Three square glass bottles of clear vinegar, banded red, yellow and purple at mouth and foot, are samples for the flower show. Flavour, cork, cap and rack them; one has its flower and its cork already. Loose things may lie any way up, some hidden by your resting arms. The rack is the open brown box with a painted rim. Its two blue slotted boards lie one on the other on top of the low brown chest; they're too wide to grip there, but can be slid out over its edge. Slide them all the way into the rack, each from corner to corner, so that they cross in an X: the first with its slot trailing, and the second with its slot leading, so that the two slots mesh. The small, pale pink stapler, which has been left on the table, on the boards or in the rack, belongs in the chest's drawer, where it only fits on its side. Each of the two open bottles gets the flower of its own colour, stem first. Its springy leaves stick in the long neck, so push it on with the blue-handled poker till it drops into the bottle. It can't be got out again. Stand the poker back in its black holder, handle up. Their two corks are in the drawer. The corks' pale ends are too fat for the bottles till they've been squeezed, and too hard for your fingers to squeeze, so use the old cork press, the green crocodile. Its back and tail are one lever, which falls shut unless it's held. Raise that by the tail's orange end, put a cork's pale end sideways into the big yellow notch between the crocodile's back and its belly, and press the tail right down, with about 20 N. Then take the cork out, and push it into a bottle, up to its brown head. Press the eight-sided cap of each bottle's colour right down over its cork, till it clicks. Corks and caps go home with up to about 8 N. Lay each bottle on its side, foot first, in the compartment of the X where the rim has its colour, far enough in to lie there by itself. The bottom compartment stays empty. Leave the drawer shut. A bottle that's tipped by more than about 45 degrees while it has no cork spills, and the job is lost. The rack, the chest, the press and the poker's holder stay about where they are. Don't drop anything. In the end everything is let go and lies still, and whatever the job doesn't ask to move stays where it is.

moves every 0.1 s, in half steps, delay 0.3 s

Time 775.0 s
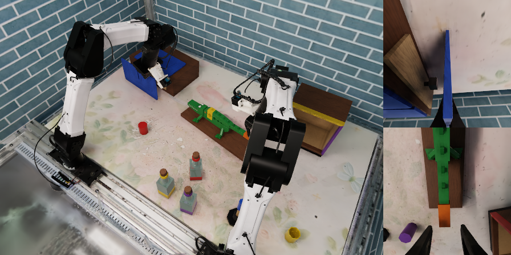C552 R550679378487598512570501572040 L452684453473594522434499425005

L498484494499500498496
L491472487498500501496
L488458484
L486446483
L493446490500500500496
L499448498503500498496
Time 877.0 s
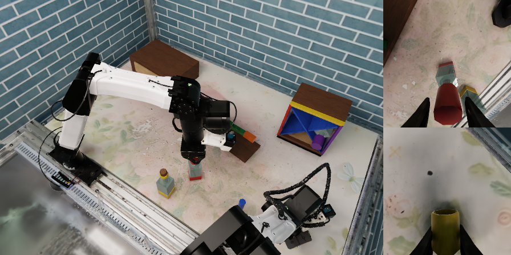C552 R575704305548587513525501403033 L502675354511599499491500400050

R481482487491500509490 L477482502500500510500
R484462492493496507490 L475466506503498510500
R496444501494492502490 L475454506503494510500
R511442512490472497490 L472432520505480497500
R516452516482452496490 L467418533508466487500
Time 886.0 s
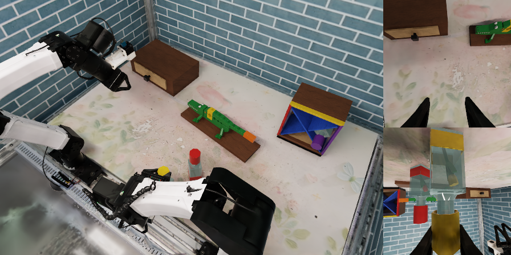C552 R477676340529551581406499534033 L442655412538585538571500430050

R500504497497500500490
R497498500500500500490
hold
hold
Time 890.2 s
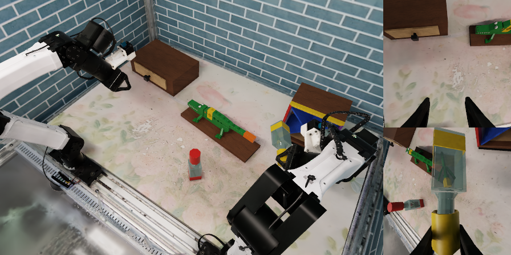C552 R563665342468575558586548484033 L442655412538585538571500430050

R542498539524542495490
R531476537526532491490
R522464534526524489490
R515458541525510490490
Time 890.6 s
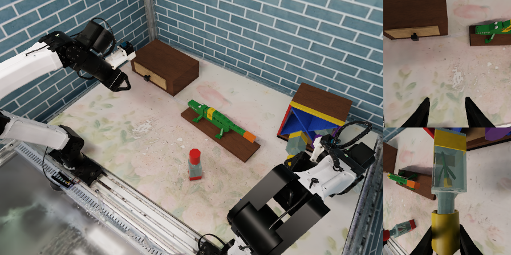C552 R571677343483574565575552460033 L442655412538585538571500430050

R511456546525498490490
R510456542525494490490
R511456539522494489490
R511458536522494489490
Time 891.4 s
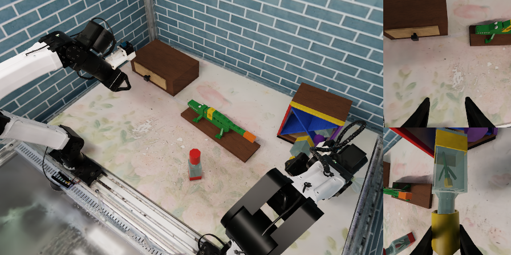C552 R573679345492574566569552450033 L442655412538585538571500430050

R508462529521492492490
R503470522515494494490
R499480513509496496490
R499488506506498498490
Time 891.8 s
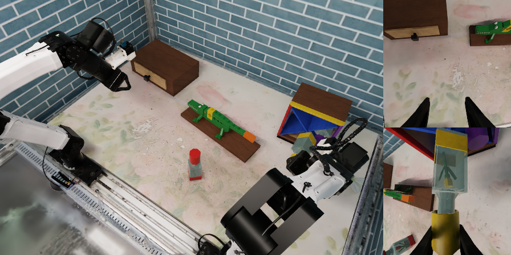C552 R574677347493572569571552453033 L442655412538585538571500430050

R498494501
R500496497
R500498497
R499500496
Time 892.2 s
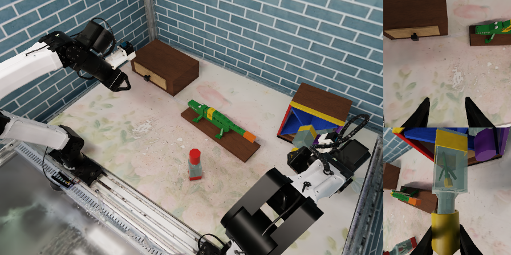C552 R574674349492568573573554458033 L442655412538585538571500430050

R501500494
R499502496
R499504496
R498506497
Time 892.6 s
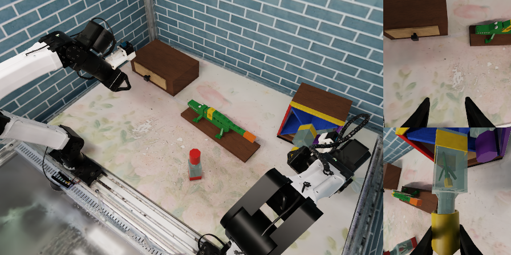C552 R574674349493567574573554458033 L442655412538585538571500430050

R499506496
R498506497
R502506503494498502490
R506506513492496503490
R514504520494496502490
R520504528494496502490
R513510518494496502490
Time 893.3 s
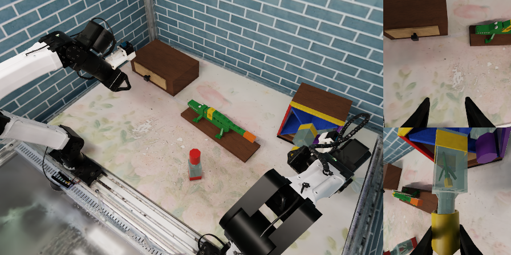C552 R574673350493567574573554458033 L442655412538585538571500430050

R507512510494498502490
R502512503494498502490
R501512502494498502490
R501512502494498502490
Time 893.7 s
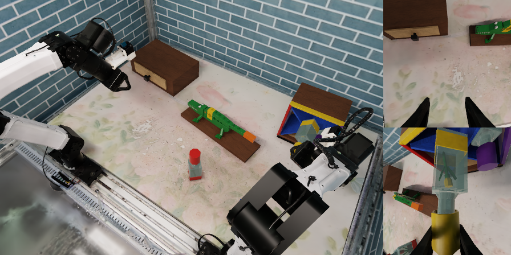C552 R577672353492567574574554459033 L442655412538585538571500430050

R501512502494498502490
R501510502
R501506502
hold
hold
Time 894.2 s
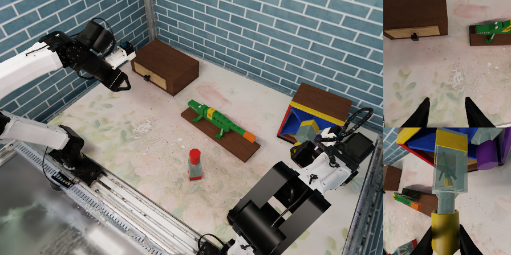C552 R577673353491568573573554459033 L442655412538585538571500430050

hold
hold
hold
hold
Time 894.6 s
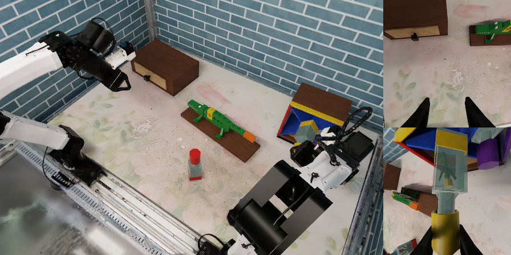C552 R577673353491569572574554458033 L442655412538585538571500430050

hold
hold
R503500505
R507500510
R506500508
R505500507
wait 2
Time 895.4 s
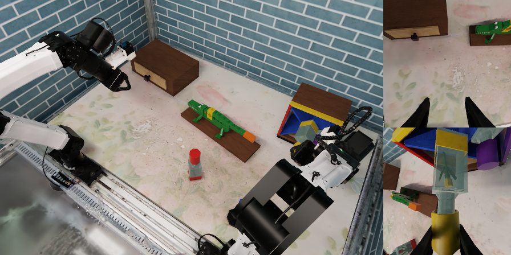C552 R577674354490569572574553458033 L442655412538585538571500430050

hold
hold
hold
R501498502
R501498502
R501498502
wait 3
R505498507
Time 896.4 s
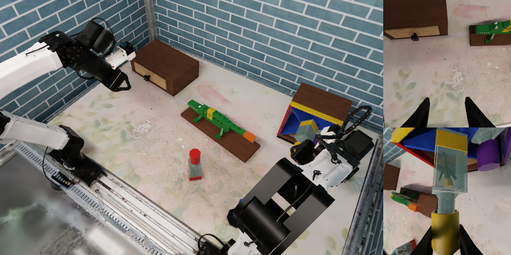C552 R577674354490569572574553458033 L442655412538585538571500430050

R510498510
R513498518
R515500521
R515500521
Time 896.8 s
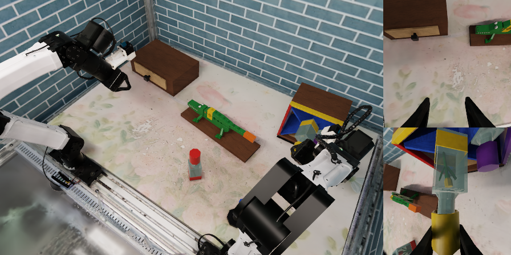C552 R578673355491569572573554458033 L442655412538585538571500430050

R515500521
R523500528
R527500537500502500490
R532500546
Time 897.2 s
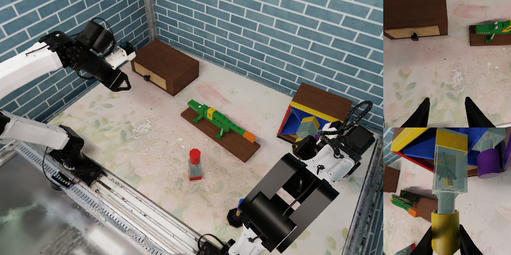C552 R580673358490569572574554459033 L442655412538585538571500430050

R533502550
R535500549
R534500547
R531502540
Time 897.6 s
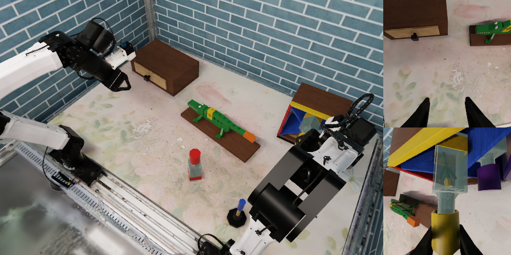C552 R584674364490569572573554458033 L442655412538585538571500430050

R526506536
R522510531
R521512529
R514508520
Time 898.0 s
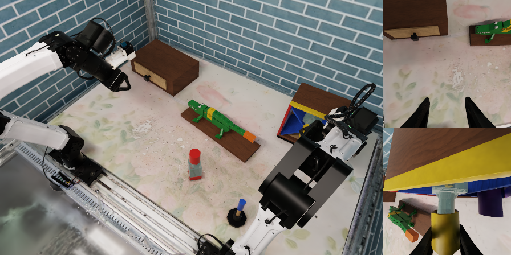C552 R589674372491569572573554458033 L442655412538585538571500430050

R509504509
R504500502
R504498502
R504498502
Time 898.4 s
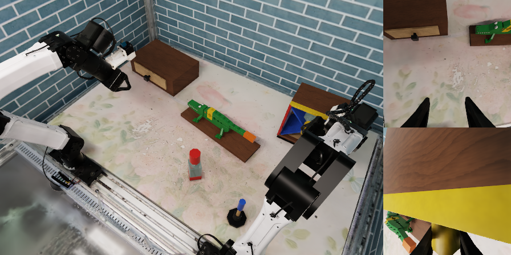C552 R591676376490569572573554458033 L442655412538585538571500430050

hold
hold
hold
hold
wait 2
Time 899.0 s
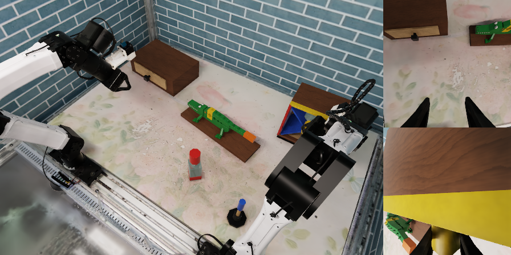C552 R592675376491569572573554458033 L442655412538585538571500430050

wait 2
R500500500502498499518
R500500500502498499518
R499502498502498499515
R494508495
R491510491
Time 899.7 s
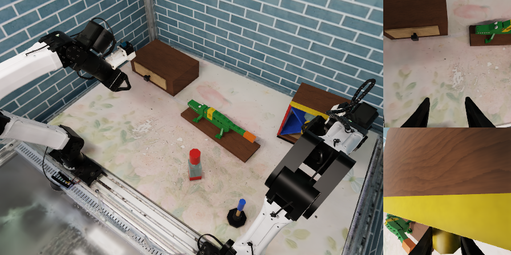C552 R592675377491569572574553458042 L442655412538585538571500430050

R491512491496498505500
R487508478496498505500
R483504463495498506500
R474500440490502510500
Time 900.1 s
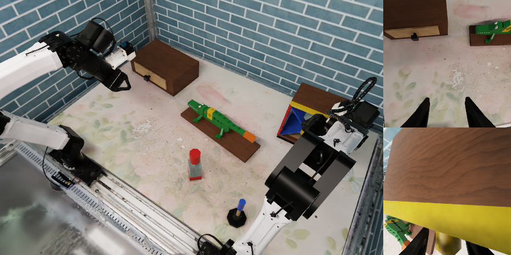C552 R593674377492568573575553459049 L442655412538585538571500430050

R469490419486506512500
R448474402473520521500
R429466396462532532500
R394466403449542539500
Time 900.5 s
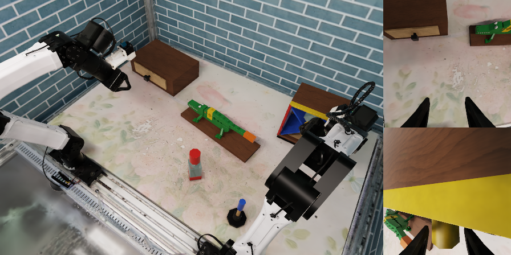C552 R591676374490570571573554458049 L442655412538585538571500430050

R368474407439550546500
R343482420434552549505
R336486425433554550505
R340490430433558548505
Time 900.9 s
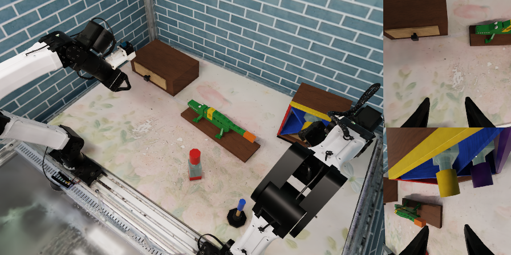C552 R582668362490577563562555443049 L442655412538585538571500430050

R346488435434558545500
R347482444434558542500
R352474453437558540500
R352474461439558538500
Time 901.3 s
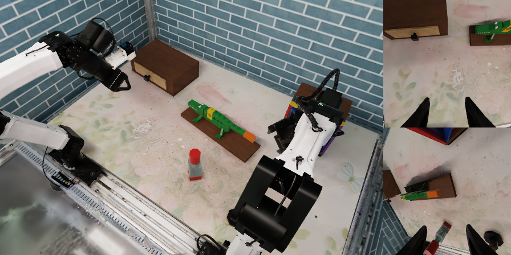C552 R555664357480588544538548421055 L442655412538585538571500430050

R353478462437556540500
R365490469441550537500
R375500476442546536500
R405516484449538532500
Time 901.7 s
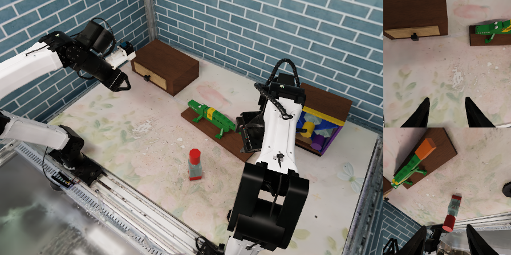C552 R529659354469591525515531406056 L442655412538585538571500430050

R430522488456530524500
R461526486468520513500
R476530483479510505500
R487524482486506500500
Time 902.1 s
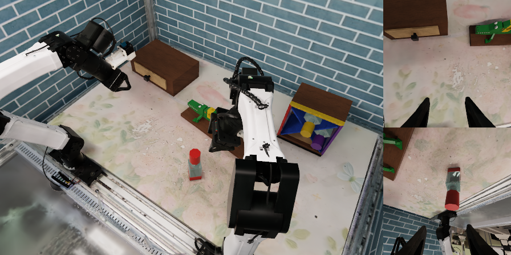C552 R510659354456589511497511401056 L442655412538585538571500430050

R493520480487504499500
R499514481487504499500
R499512481487504499500
R499512478487504499500
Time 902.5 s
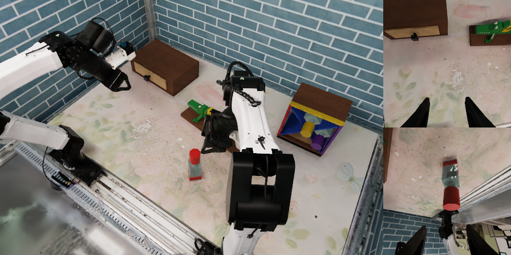C552 R506662354453588508493505400056 L442655412538585538571500430050

R499512478487504499500
R500510480487504499500
R500506486492502499500
R502502489493500497500
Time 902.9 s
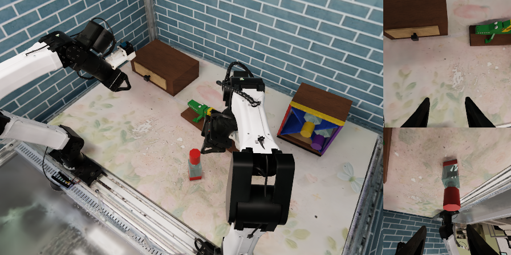C552 R506662354453588507492504400056 L442655412538585538571500430050

R501504492
R503502493
R503502498
hold
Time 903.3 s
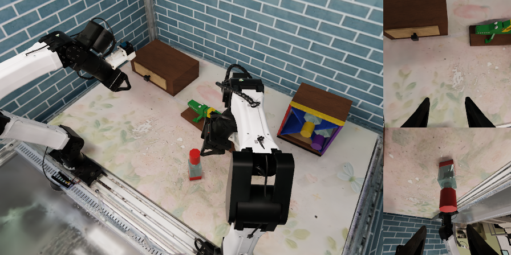C552 R505663353452588505491501400056 L442655412538585538571500430050

hold
hold
hold
hold
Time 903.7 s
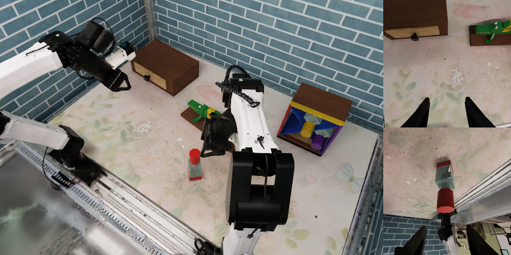C552 R506663352453588504491500400056 L442655412538585538571500430050

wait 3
R493512510506500501500
R485524520508498501500
R478542521508498501500
R474550516
R476550512503502500500
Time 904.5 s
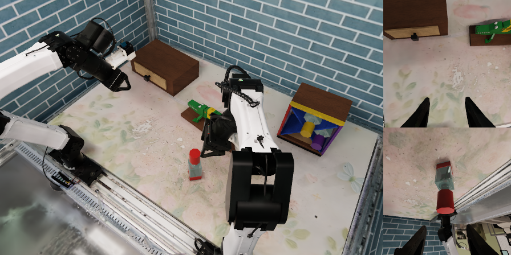C552 R505664352454588504492500400056 L442655412538585538571500430050

R479542512
R484534509501502502500
R487534502
R493524500
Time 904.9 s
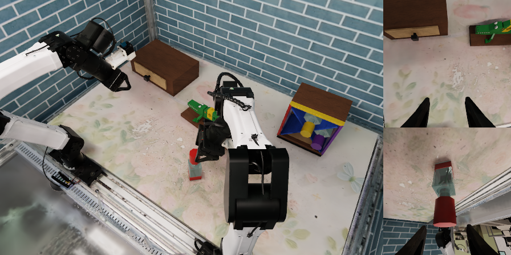C552 R501671352453588503494500400056 L442655412538585538571500430050

R496514501
R499504506
R499502506
R498502504
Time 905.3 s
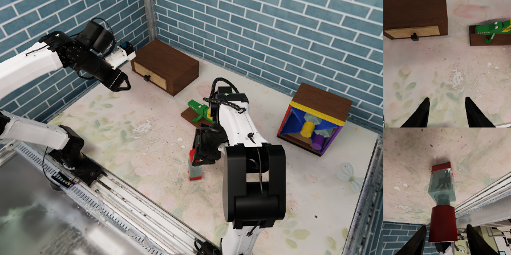C552 R499675352453588502494499400056 L442655412538585538571500430050

hold
hold
hold
hold
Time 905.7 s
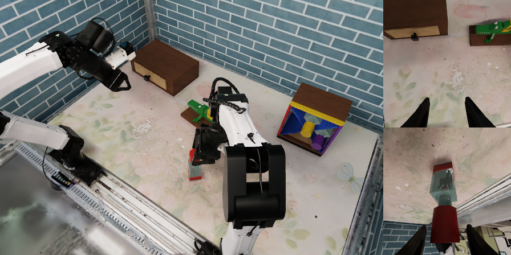C552 R499676353453588503493500400056 L442655412538585538571500430050

hold
hold
R499498498500500500460
R499498498500500500460
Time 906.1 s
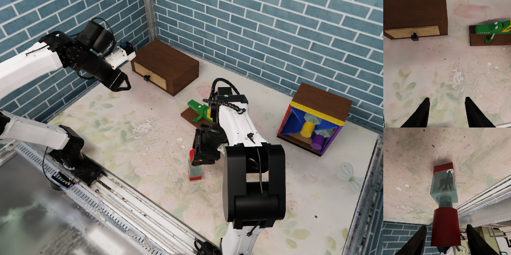C552 R499676353453588503493500400056 L442655412538585538571500430050

R499498498500500500477
R499498498500498500484
R499498498500498500484
R499498498500498500484
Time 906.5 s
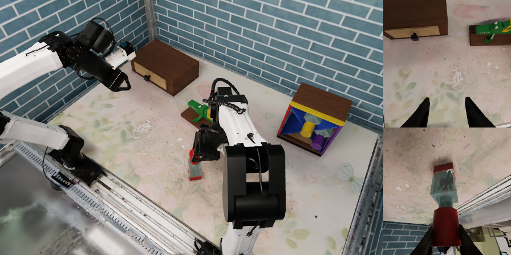C552 R499676353453588503493500400032 L442655412538585538571500430050

R500484490496500501490
R500472483493500500490
R501448487493500500490
R500428497498500501490
R506408501517504500490
R512402499533506501490
R533388477555504498490
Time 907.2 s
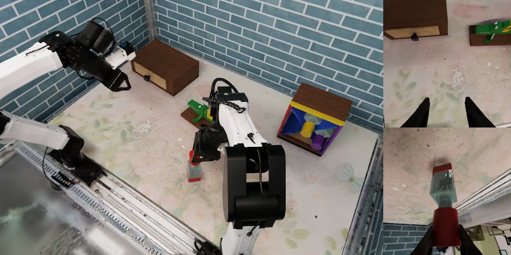C552 R499672352453588500493497400032 L442655412538585538571500430050

R554380462573502495490
R582398456587494487490
R599412466598488479490
R611436487605482465490
